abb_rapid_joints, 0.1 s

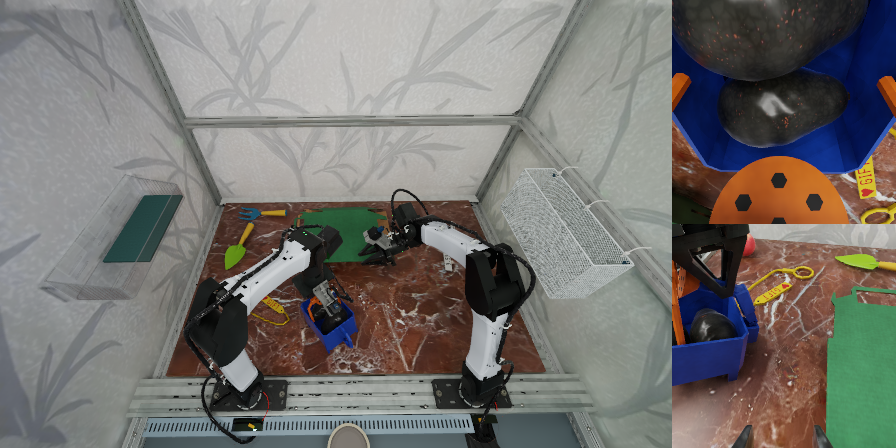R joints 19 114 86 -44 -62 -71, 347 -23 148, -16 89 -43, 98 18 0, 32. L joints -37 95 78 -72 -2 107, 245 127 127, 3 1 -100, -60 80 -1, 14. Camera -133 63 882, 65 0 -76, -1 -100 -1
T_ROB_R: MoveAbsJ [19.0,114.4,86.1,-44.2,-62.5,-70.9], vmax, fine, tool0;
T_ROB_R: g_MoveTo 32.3;
T_ROB_L: MoveAbsJ [-36.9,94.9,78.2,-72.0,-1.8,106.6], vmax, fine, tool0;
T_ROB_L: g_MoveTo 14.5;

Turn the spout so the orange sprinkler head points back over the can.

T_ROB_R: g_MoveTo 33.1;
T_ROB_L: MoveAbsJ [-38.1,94.5,80.3,-74.9,-0.9,105.7], vmax, fine, tool0;
T_ROB_L: g_MoveTo 0.0;
